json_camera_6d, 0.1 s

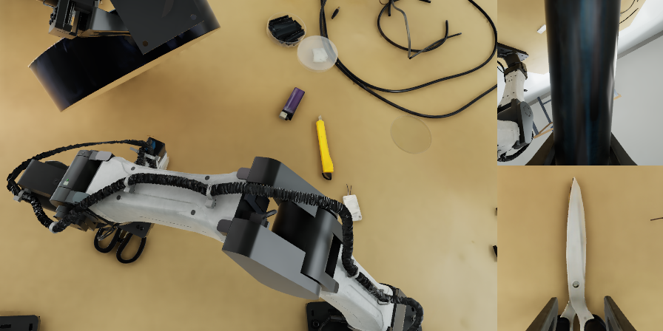R -191 71 699, 2 10 99, 91 40 -6, 43. L -100 -160 416, 82 17 54, 24 -97 -6, 40. Camera 712, 14 -39 -91
{"right": {"position": [-0.191, 0.071, 0.699], "rotation": [0.406, -0.910, 0.085, 0.914, 0.402, -0.058], "gripper": 0.043}, "left": {"position": [-0.100, -0.160, 0.416], "rotation": [-0.515, -0.175, 0.839, 0.238, -0.970, -0.057], "gripper": 0.040}}

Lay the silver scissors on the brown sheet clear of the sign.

{"right": {"position": [-0.193, 0.069, 0.711], "rotation": [0.403, -0.911, 0.084, 0.915, 0.401, -0.043], "gripper": 0.044}, "left": {"position": [-0.098, -0.160, 0.419], "rotation": [-0.509, -0.166, 0.845, 0.239, -0.970, -0.046], "gripper": 0.000}}
